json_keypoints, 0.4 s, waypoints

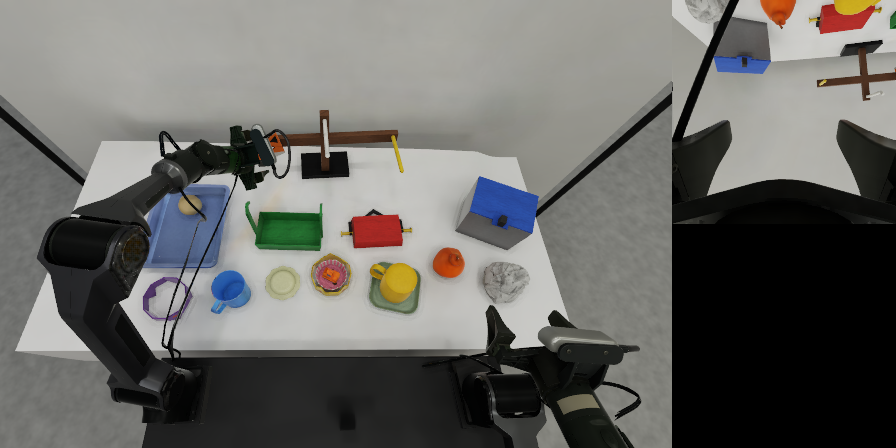R 109 -310 323, 89 -1 -45, 4 100 7, 99. L 510 190 209, 63 -31 -71, 78 24 58, 68. Camera -4 5 859, 46 -1 -89, 2 -100 2
{"right": {"points": [2.0, -309.1, 376.1, 107.1, -369.3, 318.6, 111.7, -250.2, 326.5]}, "left": {"points": [434.0, 226.9, 294.2, 544.1, 200.2, 234.8, 475.6, 179.0, 183.2]}}

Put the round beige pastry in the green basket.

{"right": {"points": [2.0, -309.1, 376.1, 107.1, -369.3, 318.7, 111.8, -250.3, 326.6]}, "left": {"points": [422.0, 279.4, 265.4, 519.9, 263.0, 181.0, 432.0, 284.7, 135.6]}}
